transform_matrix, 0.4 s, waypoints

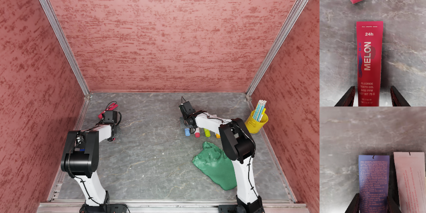R 477 -106 20, 49 -1 -87, 2 -100 2, 34. L 401 342 23, 44 22 -87, 45 -89 0, 51. Camera -113 64 898, 64 0 -77, 0 -100 1
right matrix: 0.873 0.022 0.487 0.477 0.030 -0.999 -0.009 -0.106 0.487 0.023 -0.873 0.020; gripper: 0.034
left matrix: 0.778 0.452 0.437 0.401 0.392 -0.892 0.224 0.342 0.492 -0.003 -0.871 0.023; gripper: 0.051

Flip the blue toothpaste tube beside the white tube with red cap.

right matrix: 0.876 0.026 0.481 0.477 0.028 -1.000 0.003 -0.106 0.481 0.011 -0.877 0.019; gripper: 0.000
left matrix: 0.783 0.448 0.431 0.398 0.392 -0.894 0.216 0.345 0.482 0.000 -0.876 0.019
